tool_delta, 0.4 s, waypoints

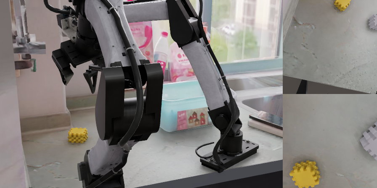R -110 416 1322, -4 100 6, 92 5 -38, 91. L -130 254 954, -20 79 58, 80 -20 56, 92. Camera 558, 0 30 95, 100 0 0

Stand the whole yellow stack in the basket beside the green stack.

R418439524498495470501 L500500500500500500500
